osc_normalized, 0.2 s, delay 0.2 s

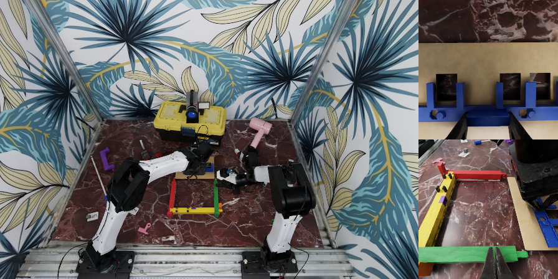R 296 -120 50, 2 87 -49, 100 0 4, 0. L 387 -10 30, 39 0 -92, 0 -100 0, 43. Camera -109 -63 898, 62 -1 -79, 0 -100 2

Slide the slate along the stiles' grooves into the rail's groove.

[0.000, -0.003, -0.003, 0.000, -0.007, 0.002, 0.99, 0.002, 0.000, 0.001, 0.000, 0.000, 0.000, 0.30]
